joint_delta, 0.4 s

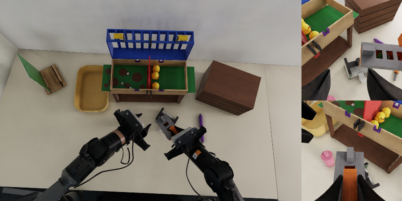R joints 25 67 -56 19 33 -23, 294 -108 278, 60 48 -64, 62 -79 -2, 16. L joints -41 85 -71 -8 31 11, 322 4 284, 54 -55 -64, -72 -69 -1, 43. Camera 195 -3 1002, 28 -2 -96, 5 -100 3

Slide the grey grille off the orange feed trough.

R538543463493487505484 L502503500485508509501
